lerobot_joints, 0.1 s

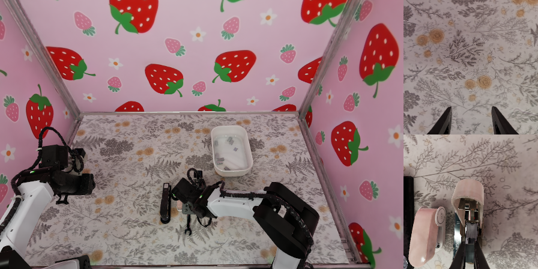R joints 55 99 54 -23 16 52, 248 -33 36, 43 13 -89, 2 -99 -14, 12. L joints 10 70 53 -50 4 9, 272 344 141, 41 0 -91, 0 -100 0, 49. Camera -121 -59 885, 64 0 -77, -1 -100 0
{"right_j1.pos": 55.2, "right_j2.pos": 99.4, "right_j3.pos": 54.0, "right_j4.pos": -22.7, "right_j5.pos": 16.4, "right_j6.pos": 52.3, "right_grip.pos": 12, "left_j1.pos": 9.9, "left_j2.pos": 69.8, "left_j3.pos": 53.2, "left_j4.pos": -49.8, "left_j5.pos": 3.6, "left_j6.pos": 9.2, "left_grip.pos": 51}

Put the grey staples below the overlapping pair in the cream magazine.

{"right_j1.pos": 55.2, "right_j2.pos": 98.9, "right_j3.pos": 53.5, "right_j4.pos": -22.6, "right_j5.pos": 16.4, "right_j6.pos": 52.4, "right_grip.pos": 9, "left_j1.pos": 9.9, "left_j2.pos": 69.8, "left_j3.pos": 53.2, "left_j4.pos": -49.8, "left_j5.pos": 3.6, "left_j6.pos": 9.2, "left_grip.pos": 52}
